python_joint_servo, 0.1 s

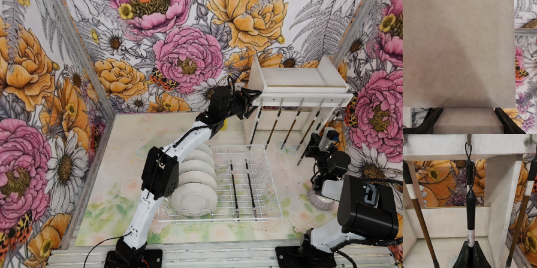R joints -22 89 27 63 -19 2, 405 -413 203, 100 -6 3, -6 -100 -3, 6. L joints -38 133 125 8 27 -90, 492 -166 333, 44 -90 -1, 1 -1 100, 59. Camera -137 63 868, 65 -1 -76, -2 -100 -1
right.servo_j([-0.392, 1.546, 0.470, 1.105, -0.337, 0.043])
right.gripper.move(0.006)
left.servo_j([-0.657, 2.330, 2.185, 0.134, 0.466, -1.577])
left.gripper.move(0.059)

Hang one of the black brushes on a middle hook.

right.servo_j([-0.388, 1.569, 0.512, 1.208, -0.339, 0.068])
right.gripper.move(0.000)
left.gripper.move(0.047)
